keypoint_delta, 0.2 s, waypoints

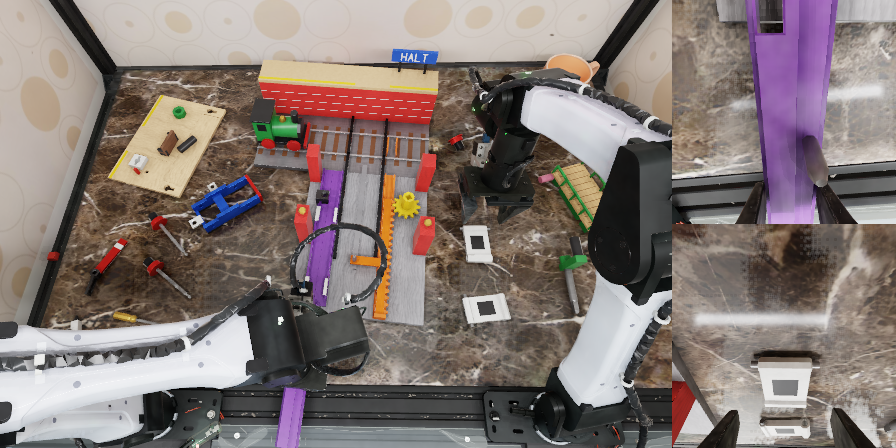R 245 643 323, -3 96 -28, 100 2 -2, 61. L -78 655 70, -2 100 -1, 99 2 -11, 34. Camera 702, -2 90 44, 100 3 0

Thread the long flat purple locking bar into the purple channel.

R499493499503503500512498499 L502499501470499498536501491
